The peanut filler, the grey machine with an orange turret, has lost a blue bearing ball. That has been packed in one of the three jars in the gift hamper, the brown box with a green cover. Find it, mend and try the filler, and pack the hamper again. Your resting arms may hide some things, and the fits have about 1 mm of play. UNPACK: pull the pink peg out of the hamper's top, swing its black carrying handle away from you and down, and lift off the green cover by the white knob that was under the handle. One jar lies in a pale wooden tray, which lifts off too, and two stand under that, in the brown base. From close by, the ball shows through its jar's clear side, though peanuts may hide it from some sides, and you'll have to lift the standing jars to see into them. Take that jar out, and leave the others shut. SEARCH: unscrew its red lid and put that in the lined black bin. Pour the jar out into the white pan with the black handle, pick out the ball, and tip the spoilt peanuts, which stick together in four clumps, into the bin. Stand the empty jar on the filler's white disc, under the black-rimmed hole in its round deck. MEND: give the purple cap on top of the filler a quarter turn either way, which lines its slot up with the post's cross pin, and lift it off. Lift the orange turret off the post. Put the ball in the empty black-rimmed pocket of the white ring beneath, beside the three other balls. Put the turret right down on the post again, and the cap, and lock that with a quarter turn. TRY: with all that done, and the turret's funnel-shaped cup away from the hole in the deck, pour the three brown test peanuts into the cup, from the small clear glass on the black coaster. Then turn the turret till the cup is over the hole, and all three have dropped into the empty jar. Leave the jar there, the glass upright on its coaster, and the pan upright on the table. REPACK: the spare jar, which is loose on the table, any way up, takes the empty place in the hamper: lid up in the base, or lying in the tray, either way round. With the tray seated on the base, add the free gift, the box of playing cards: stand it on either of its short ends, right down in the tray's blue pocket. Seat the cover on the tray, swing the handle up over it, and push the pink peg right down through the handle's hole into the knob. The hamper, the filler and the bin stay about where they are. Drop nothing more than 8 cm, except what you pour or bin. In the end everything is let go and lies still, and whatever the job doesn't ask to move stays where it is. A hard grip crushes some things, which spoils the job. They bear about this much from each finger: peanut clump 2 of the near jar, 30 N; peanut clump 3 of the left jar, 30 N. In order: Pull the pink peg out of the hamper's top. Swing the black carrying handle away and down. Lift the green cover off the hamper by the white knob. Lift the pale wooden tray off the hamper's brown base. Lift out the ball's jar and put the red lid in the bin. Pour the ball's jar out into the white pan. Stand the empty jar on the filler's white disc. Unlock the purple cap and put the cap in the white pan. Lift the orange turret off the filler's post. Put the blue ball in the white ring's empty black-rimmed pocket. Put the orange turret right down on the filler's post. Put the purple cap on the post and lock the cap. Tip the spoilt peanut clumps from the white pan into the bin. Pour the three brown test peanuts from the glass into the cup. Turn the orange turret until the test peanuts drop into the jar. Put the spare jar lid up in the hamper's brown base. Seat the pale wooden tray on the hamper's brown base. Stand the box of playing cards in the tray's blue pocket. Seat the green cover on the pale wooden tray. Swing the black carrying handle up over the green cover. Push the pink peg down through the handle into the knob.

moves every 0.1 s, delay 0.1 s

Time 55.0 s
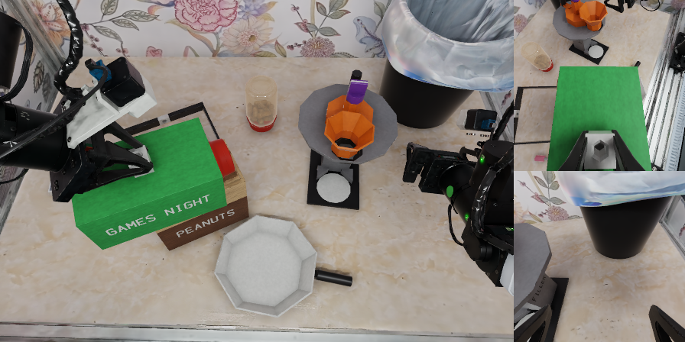C560 R577637345501546589599509494095 L462593308564573524535500406024

L503501464502508495490
L503507463502509495490
L503514458501510496490
L504505467503509495490
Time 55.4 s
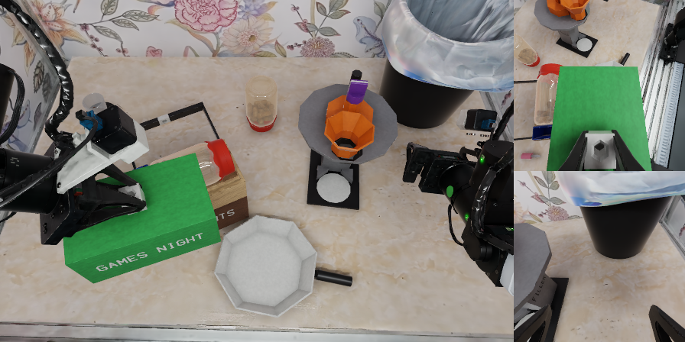C560 R577637345501546589599509494095 L460598299565574520532498405024

L503508473503509495490
L501516476502509495490
L500526474500510496490
L497527481502508496490
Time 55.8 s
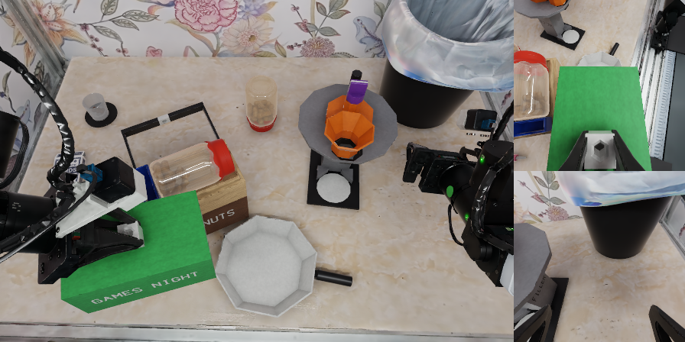C560 R577637345501546589599509494095 L459606291565575515526497403024

L495526489504507495490
L494528496505507495490
L498515499505506494490
L499515502506506494490
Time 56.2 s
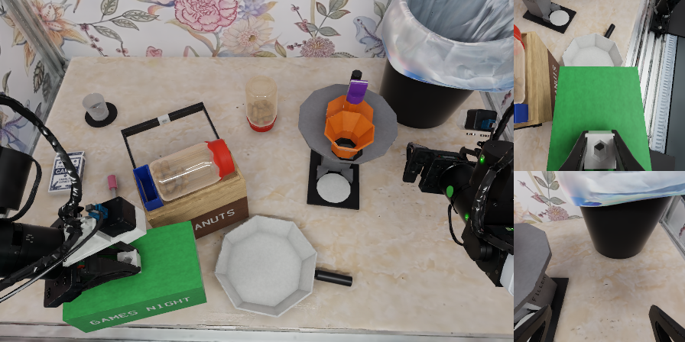C560 R577637345501546589599509494095 L454620288564576511524494403024

L499516505507506493490
L496526507505505494490
L496528508505505494490
L497528510506504494490
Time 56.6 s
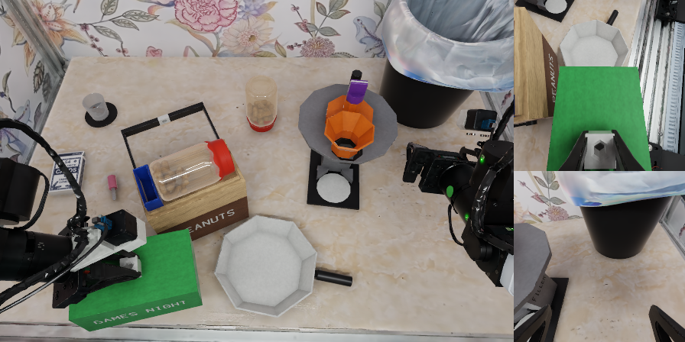C560 R577637345501546589599509494095 L451632289564576510522495403024

L501517508506504494490
L503513507506504494490
L504511507506503493490
L504514505505502493490
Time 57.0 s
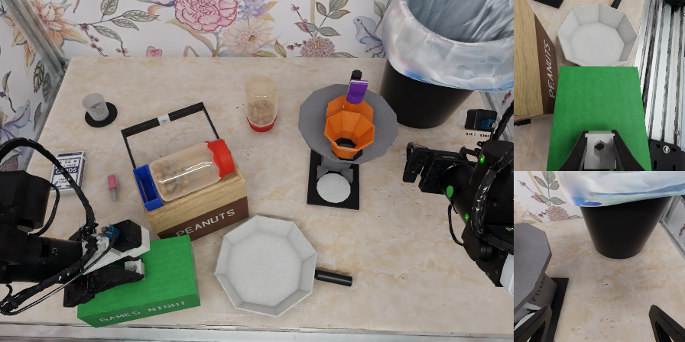C560 R577637345501546589599509494095 L449642292564576511520497402024

L505514504504502493490
L506504504504502494490
L506502504504501494490
L506501503504501494490
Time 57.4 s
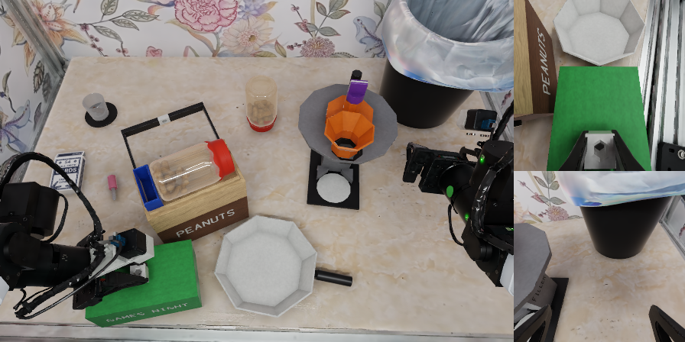C560 R577637345501546589599509494095 L449648292564576511519497402024

L507502501502501493490
L507500501502501493490
L506498502502501493490
L506499501502501494490
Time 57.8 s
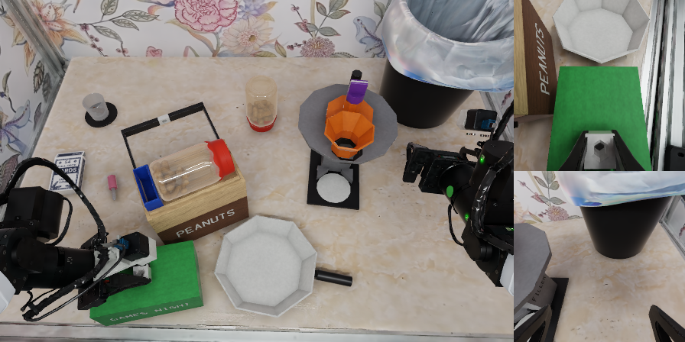C560 R577637345501546589599509494095 L449651292565575512519499402024

L505501500501501495490
L504503499501501496490
L503503498500501497490
L502503498
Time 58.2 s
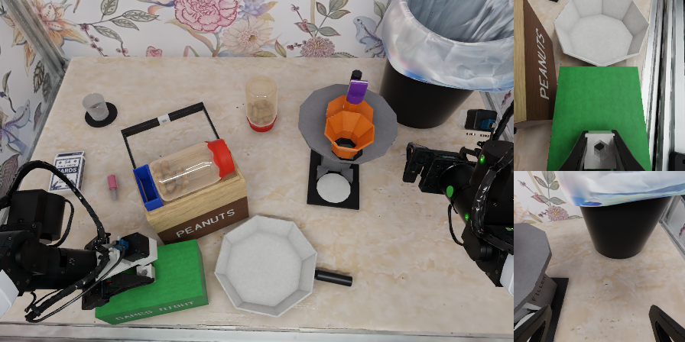C560 R577637345501546589599509494095 L450652293568572512519499402024

L500503498
L500502498
L499502497
L499502497
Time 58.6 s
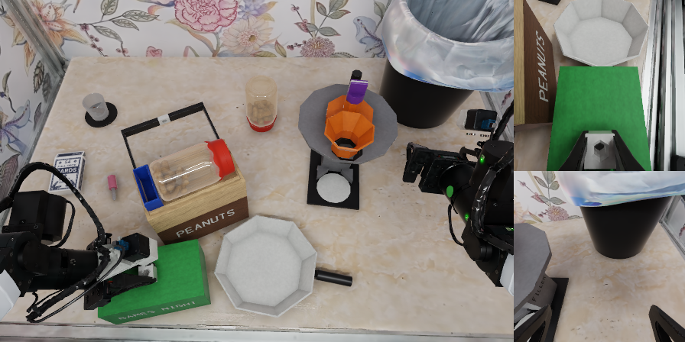C560 R577637345501546589599509494095 L451652293569571512519499402024

L499502497
L499502497
L499502497
L499502498
L499501498
L499501498
hold
L499502499
L500502499
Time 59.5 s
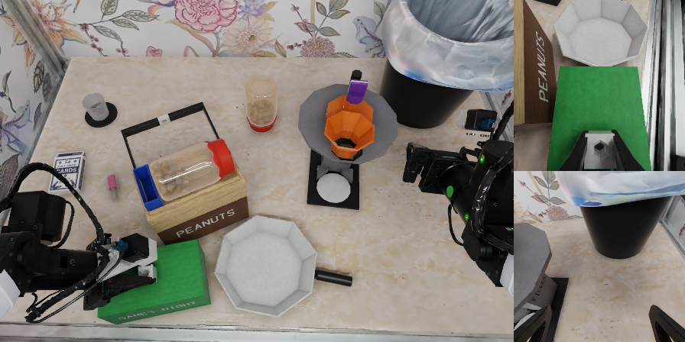C560 R577637345501546589599509494095 L451652293570571512518499402024

hold
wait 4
R497494496 L500501499500500501522
R494488493 L499501499500500501522
R489476487 L501499500499500500516
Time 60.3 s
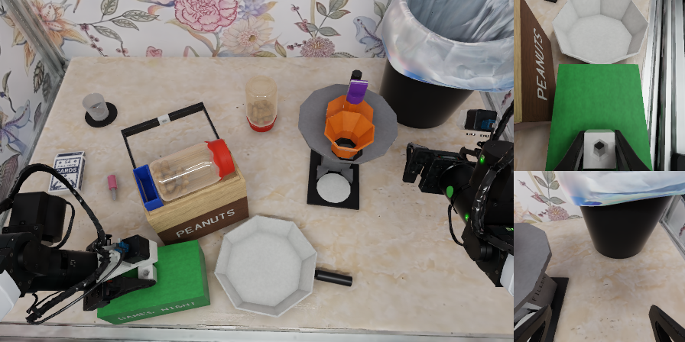C560 R576637345501546589599509494095 L450654292568572512518499402037

R485466483500501499500 L502495503
R487464483 L502495503
R486466483498504499500 L498489502
R485472482495505499500 L495483501
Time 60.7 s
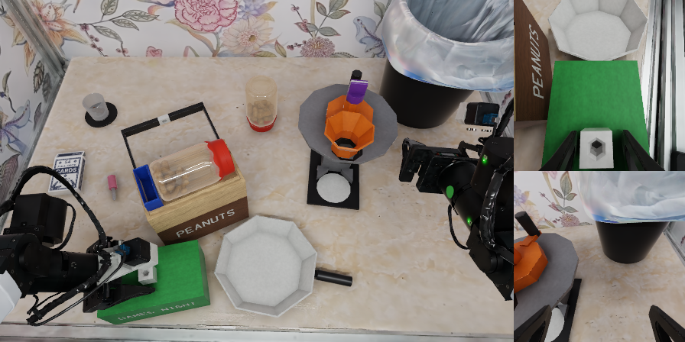C560 R570625340499543590600508497095 L450654292568573511517499402045

R482473481494505499500 L492477500
R491481485495506499500 L495480499
R490484489494507498500 L495481496
R483486493493508498500 L495480493
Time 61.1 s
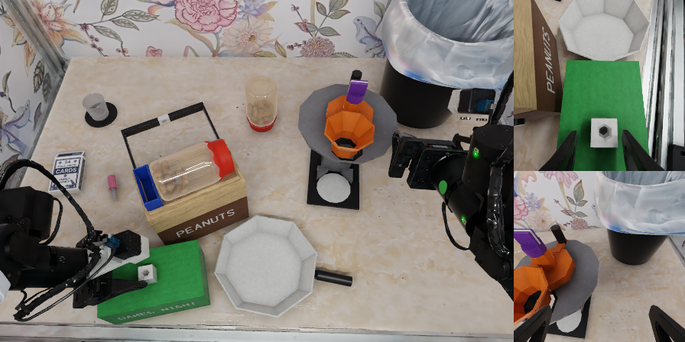C560 R562616336500546589600508497095 L447650292567573512519499402045

R474483496494508498500 L493477494
R471487500494509498500 L496481495
R473495502493512497500 L500488495500502497500
R473499504493513496500 L503492495499502497500
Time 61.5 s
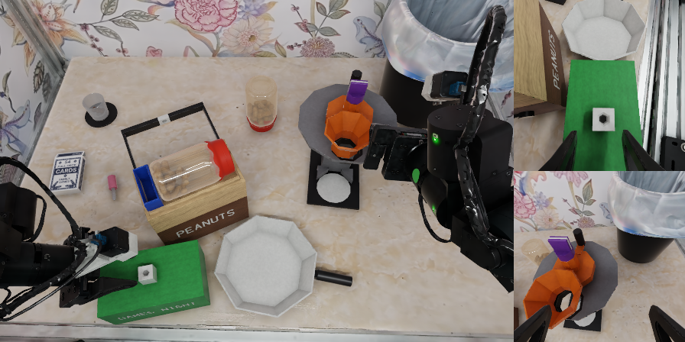C560 R550611337500549587600507496095 L445646292567573513519499402045

R485500502495511497500 L503493497
R490502501496511497500 L502493499
R493503500496511497500 L502493500
R489502502497510497500 L502493500
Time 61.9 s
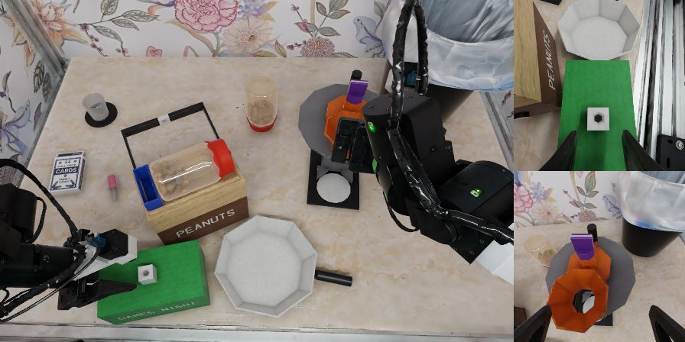C560 R541612339506555583599504490095 L445645291568573511518498402045

R488504502497508497500 L502495500
R494503501498507497500 L502496500
R497501500499507497500 L502497501
R498500500499506498500 L502498501
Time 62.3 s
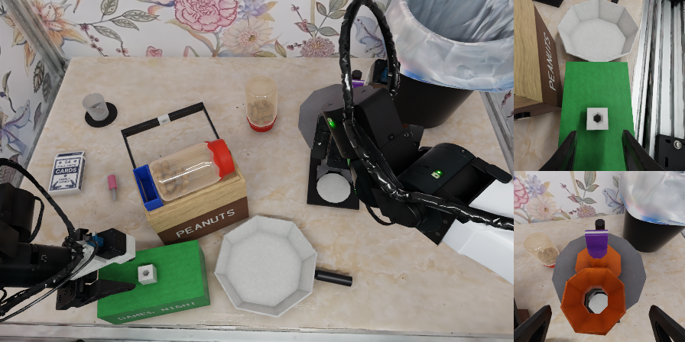C560 R535614340511558581599502485095 L445644291568572511518498402045

R498501501499505498500 L501499501
R499502502499505497500
R498503502499505497500
R498502501499504497500
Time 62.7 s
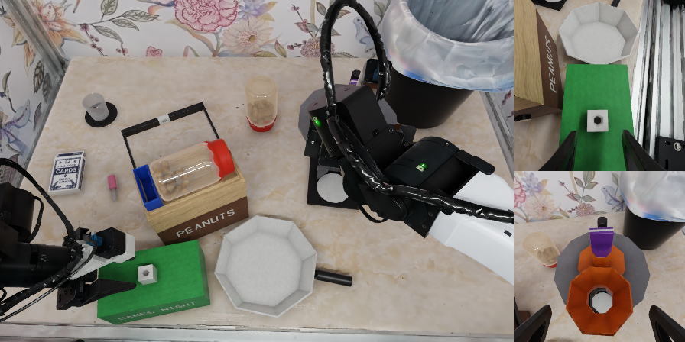C560 R534614340512559580599502483095 L445644291569571511518498402045

R500500500500504497500
R503499500501504498500
R504498500501503498500
R504498500501503498500
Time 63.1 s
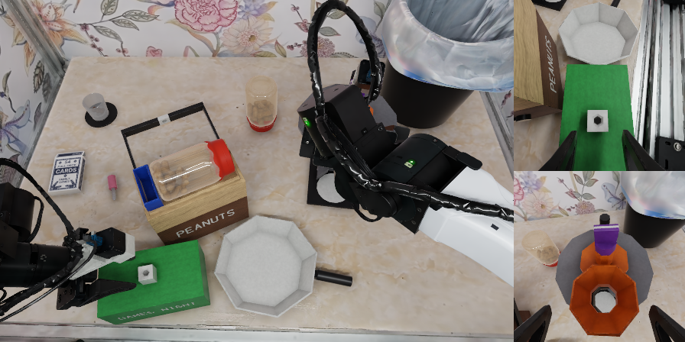C560 R533615341513560579598501482095 L445644291569571511518498402045

R504498500501503497500
R504498500501503497500
R503498500500502498500
R502499500
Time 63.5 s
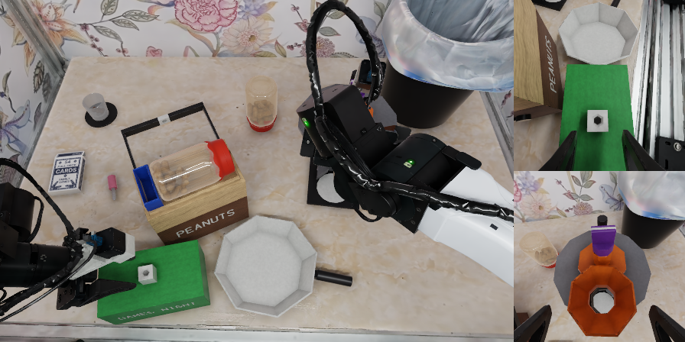C560 R533615341515559579598500481095 L445644291569571511518498402045

hold
hold
hold
hold
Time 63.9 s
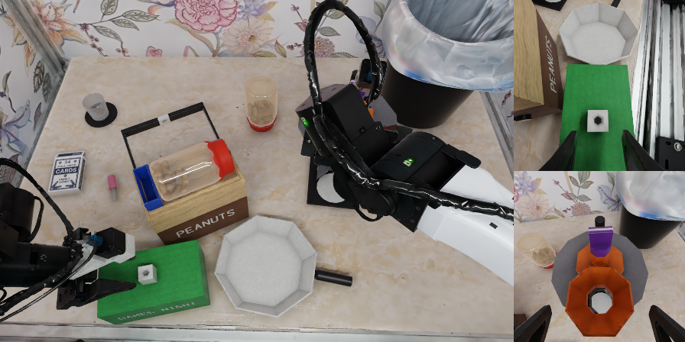C560 R534615341517559579598499480095 L445644291569571511518498402045

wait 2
R500505504
R501510508
R502518514
R502527517
R504529516
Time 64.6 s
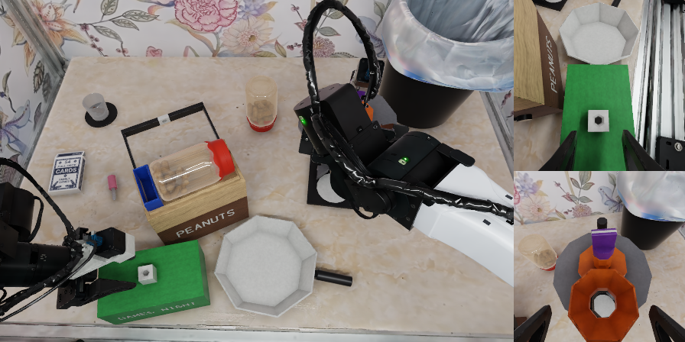C560 R534617343517558580598500479095 L445644291569571511518498402045

R501525513
R495514509500500501500
R491509507500503501500
R484507510499508501500
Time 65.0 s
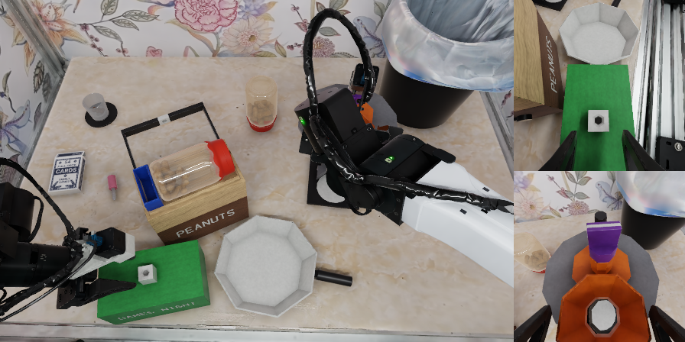C560 R534622346519558579598499478095 L445644291569571511518498402045

R480503513500514501500
R478499516501518501500
R484501514500519501500
R496503509499517499500
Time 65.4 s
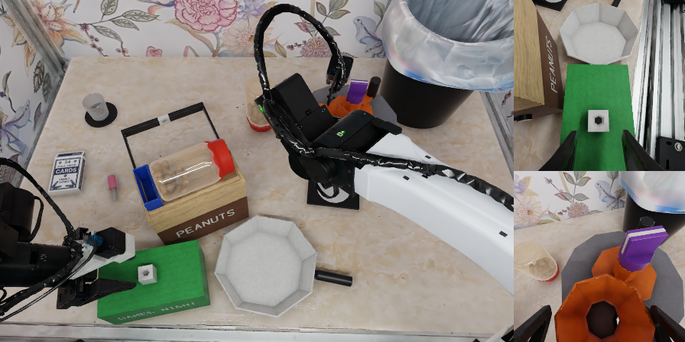C560 R524622354528559576594501465095 L445644291569571511518498402045

R504504506499515498500
R507504505498513497500
R505503506499511498500
R504504505498510498500
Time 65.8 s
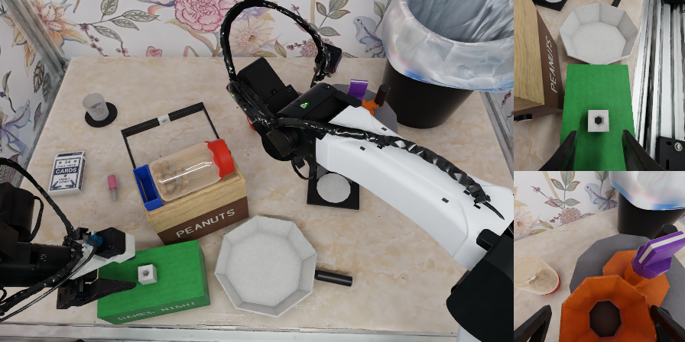C560 R522622358537559572588503453095 L445644291569571511518498402045

R506505504498509497500
R507504502498506497500
R508505502498506496500
R508504503498506496500
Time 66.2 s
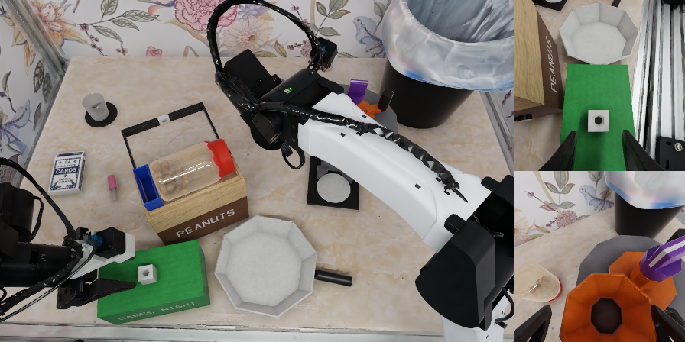C560 R522622359541559570585502448095 L445644291569571511518498402045

R505504506498507497500
R506505503498505497500
R508506499498503497500
R509505497498502496500
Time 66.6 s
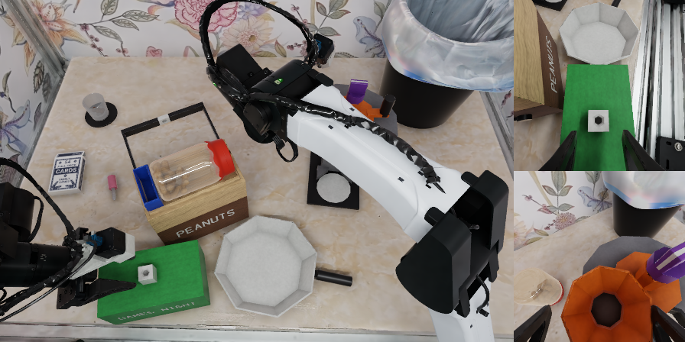C560 R520622361543559569583503445095 L445644291569571511518498402045

R509505498498502496500
R509505498498502496500
R508505498498501496500
R507505499498501497500
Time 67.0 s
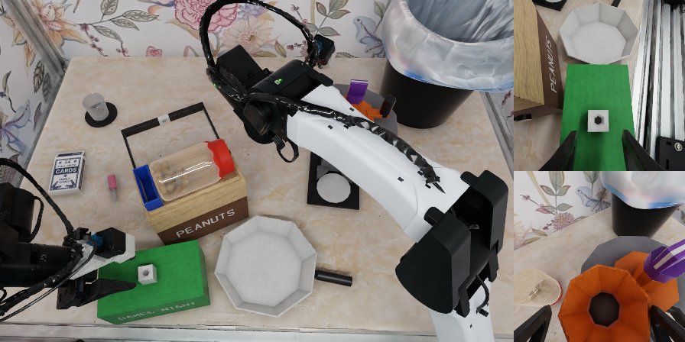C560 R521622361544559568583503444095 L445644291569571511518498402045

R506505499498501498500
R505502500
R503501500
R502501500
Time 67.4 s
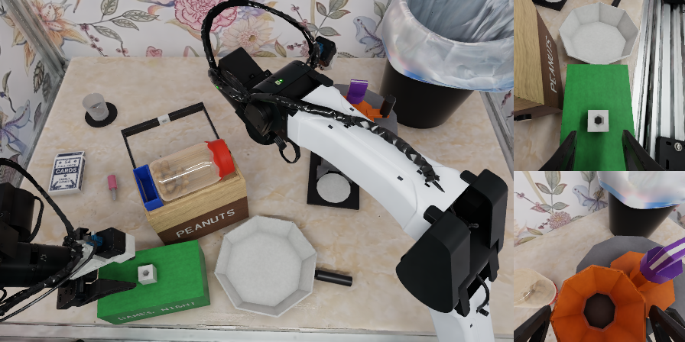C560 R523623361545559567583500444095 L445644291569571511518498402045

hold
hold
hold
hold
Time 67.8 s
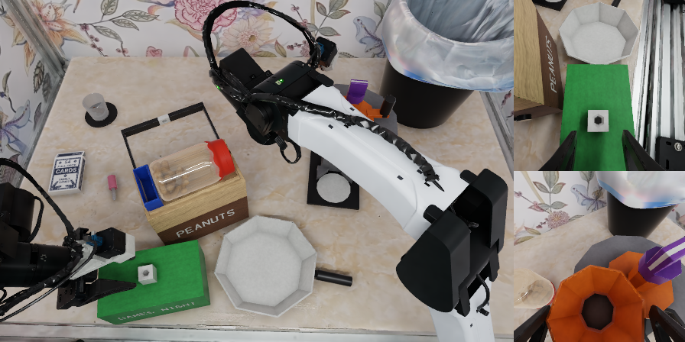C560 R523623360546559567583500444095 L445644291569571511518498402045

hold
R497493498 L501493504500499500500
R495487496 L501486507501498500500
R491477492 L502469517501495500500
R487471489 L503453527503493500500
R489476488500499500500 L504450532502491499500
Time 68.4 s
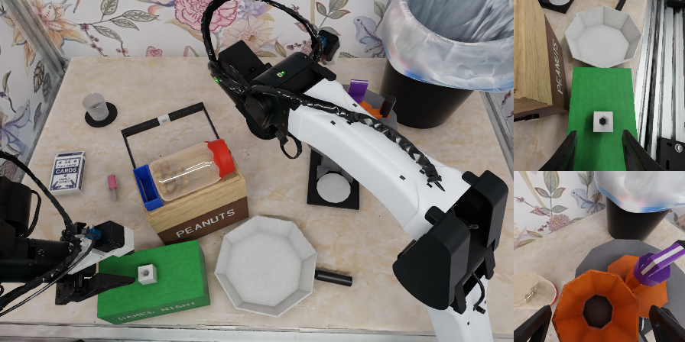C560 R523619360546559567582501442095 L445639294568572514520500402045

R490484486498497500500 L505456531499490498500
R493491487497497499500 L505463530497489497500
R494494491498497500500 L503474522498492498500
R492492492498496503500 L504479528499492499540
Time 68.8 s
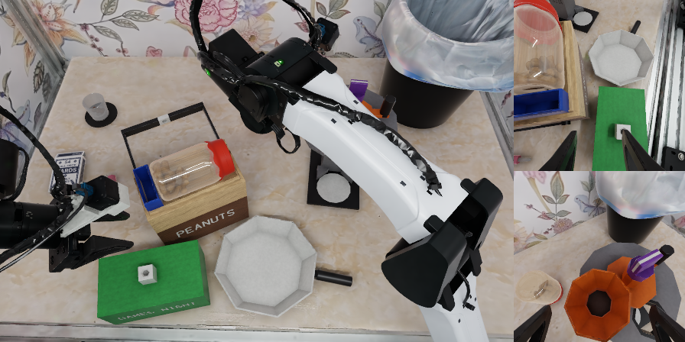C560 R521613358545559567582502443095 L447626303568571521527502404045

R490492490497494506500 L506482535499493499540
R489489488497492508500 L507481544500492500528
R488485485495489512500 L510487550501492500508
R489480482495487516500 L512494551501491501500
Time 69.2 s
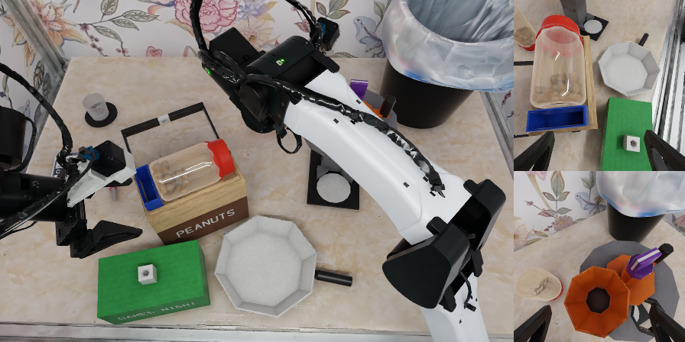C560 R521613356542562566584501445095 L450621313567570522533498406092

R488479484496487516500 L511499545501492501500
R488481484495485519500 L509500539502493501500
R486485485493483521500 L509500534504494501500
R486488485492481524493 L506497526505495501500
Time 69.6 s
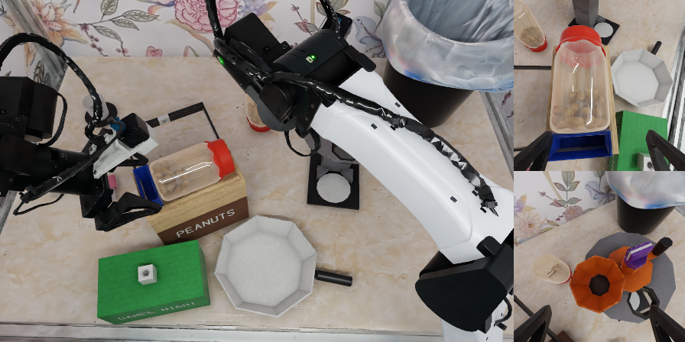C560 R520609352529569567588509453095 L454624320566572522536495407092

R486485486493480526493 L503495520505496501500
R484484486494478527500 L500494515504497501500
R480482486495477527500 L500495512504498501500
R478483487495476527500 L500494512504499501500
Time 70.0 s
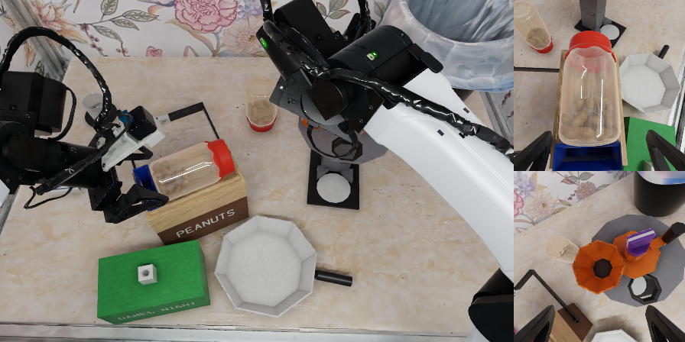C560 R521607347502579562590526464088 L455624323565572524539495408092

R477483487495476527500 L500494511504499501500
R476483486495475527500 L500495510503499501500
R476481485496475528500 L500496507
R476478484497475528500 L500498504
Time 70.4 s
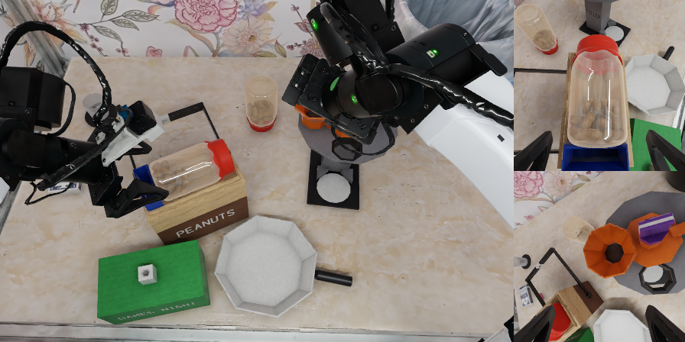C560 R521607345480581555588540473088 L455623326564572527540498408092

R476476484497474528500
R476475483498474528500
R477475482498474528500
R478475480498474528500
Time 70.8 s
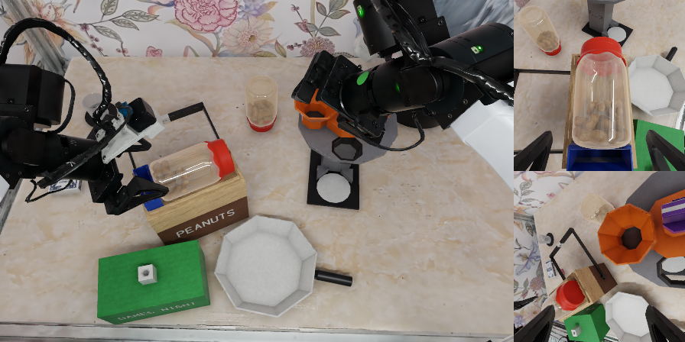C560 R519606342455578544580557482088 L455623326564572528541499409092

R478472480499474529500
R479470479500474530500
R480469477500474530500
R481467476501474531500
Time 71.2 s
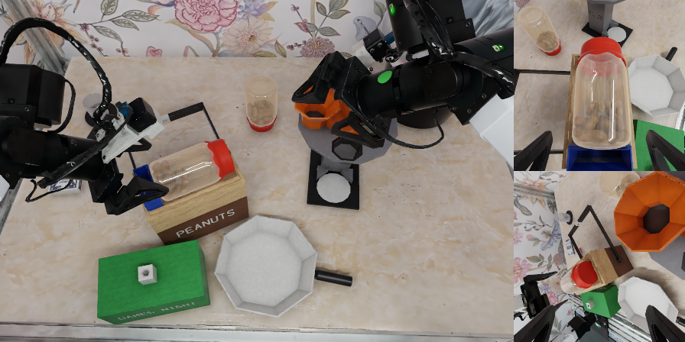C560 R518605340433568529568572488088 L455623327564572528541499409092

R482466475501475530500
R484469479503479525500
R486469479504482522500
R487471481504483520500
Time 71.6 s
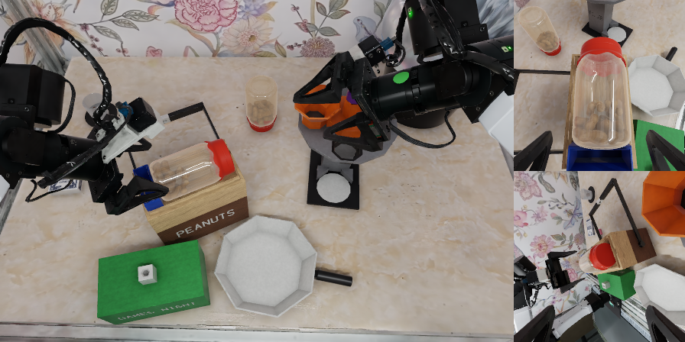C560 R516602336417554516554584493088 L455623327564572528541499409092

R490473481503484519500
R491473483504486517500
R492476483503487516500
R493478482502487515500
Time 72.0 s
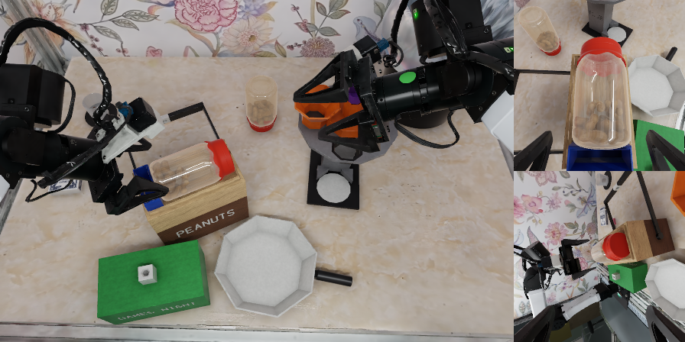C560 R514599333411545508544589496088 L455623327564572528541499409092

R494480485503489513500
R494482488503491511500
R494484489503492509500
R495485490503493508500
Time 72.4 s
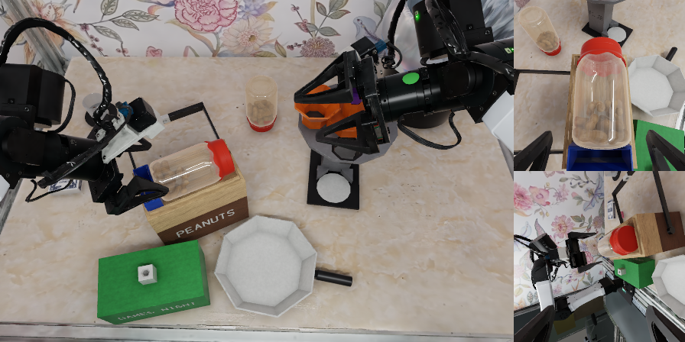C560 R514597332408540504540592497088 L455623327564572528541499409092

R495485491503493508500
R495485491503493507500
R496487492503494507500
R497489494503496505500
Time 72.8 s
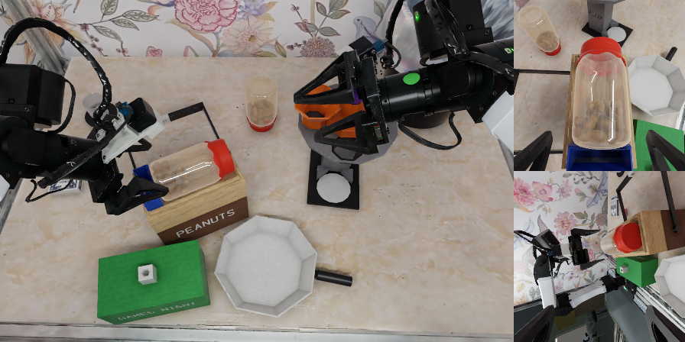C560 R513596330407537502537593499088 L455623326564572528541499409092

R498491496502497504500
R498493498502498502500
R499494499
R500496500
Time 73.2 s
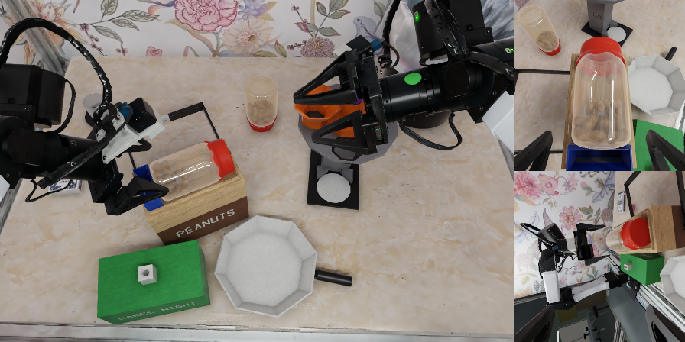C560 R513595329406534499534594501088 L455623326564572527541499409092

R500497501
hold
hold
R500502500
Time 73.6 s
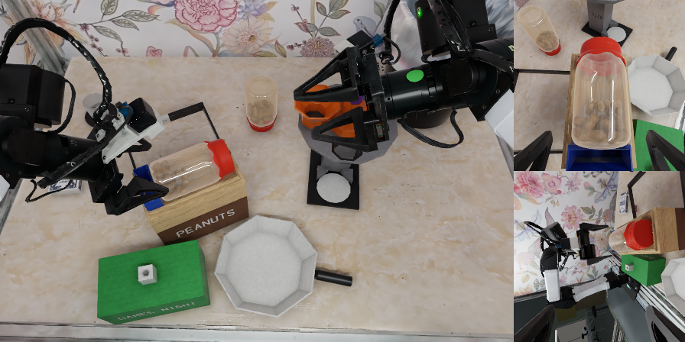C560 R513593329406533499533594503088 L455623326564572527541499409092

R500503501
R500503501
R500503501 L499499500500498500491
R500503501 L498498500500495500491
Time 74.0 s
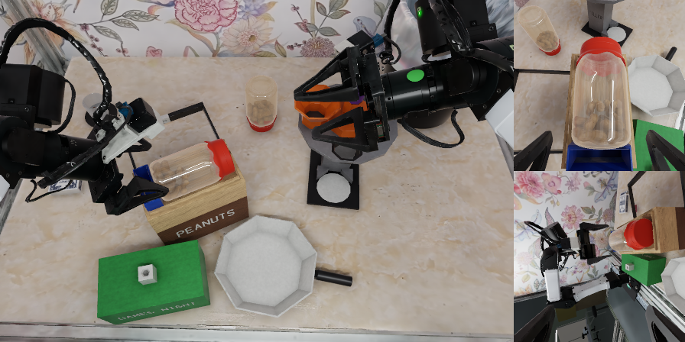C560 R513593329406533499533594502088 L455623326564572527541499409089

R500503501 L496497500499489502482
R500503501 L494496500499483503482
R500503501 L492495500499477504482
R500503501 L490496500499473505482
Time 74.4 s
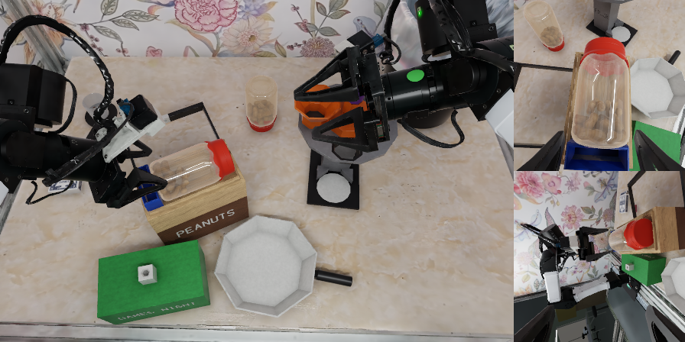C560 R513593329406533499533594502088 L455621326560573533550498414063

R500503501 L489500501497471505482
R500502501 L488502503496469505482
R500502501 L487504503496468504482
R500502501 L486504502496467504482
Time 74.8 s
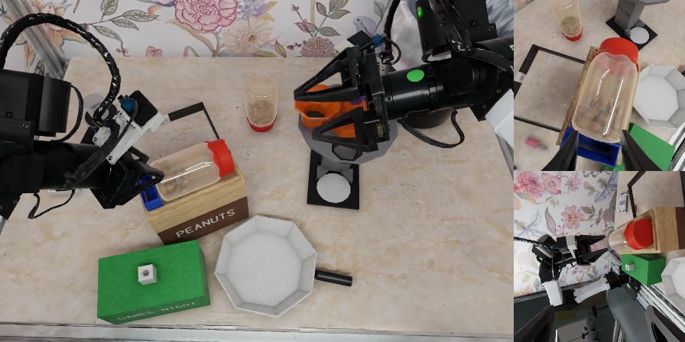C560 R513593329406533499533594502088 L454620324547578542569498428035

R500502501 L486503501497466504482
L485502501497466504488
L485503500497466503495
L483502498497465503500
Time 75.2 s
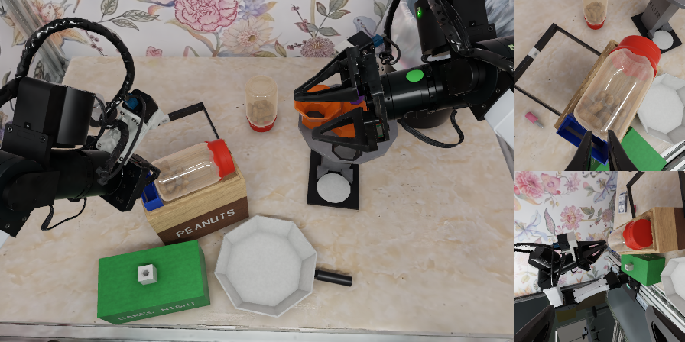C560 R513593329406534499534594502088 L454621323531582549586497449017

L484501497497465502500
L484499496497466502500
L484497497497466502500
L484499497496466502500
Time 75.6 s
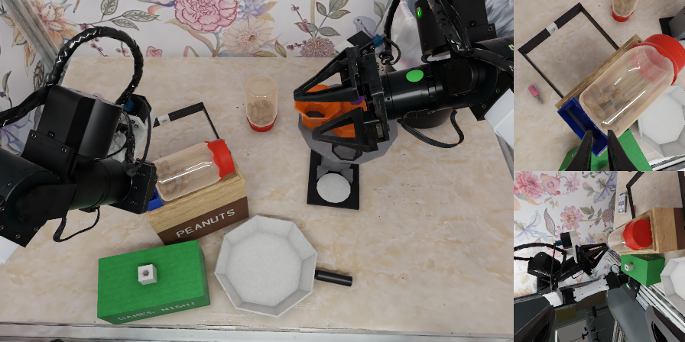C560 R513593329406534499534594502088 L453622321518584551596496471017

L485501496495466502500
L484501495495466502500
L484501495495466502500
L484501494495466502500
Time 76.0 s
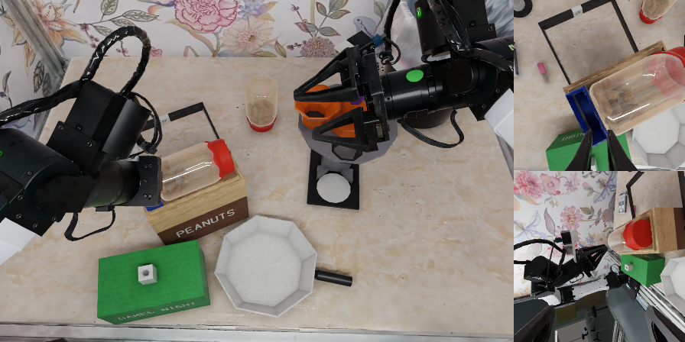C560 R513593329406534499534594502088 L452622319504588548600496499017

L484503495495468502500
L484504495496470503500
L484505496497475503500
L486504497498480503500
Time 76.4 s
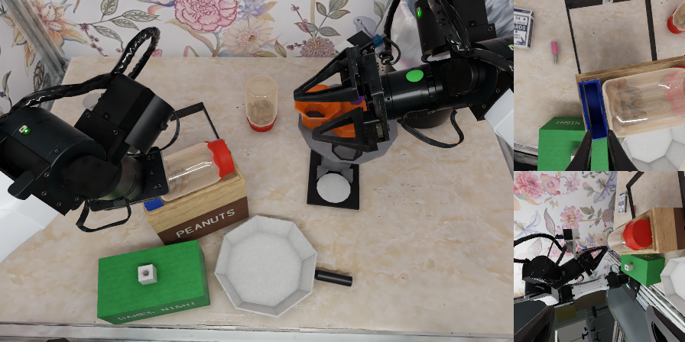C560 R513593329406534499534594502088 L451623318492591540596496529017

L487502498500486504500
L489500499501491504500
L490499500501495504500
L491499500501496504500
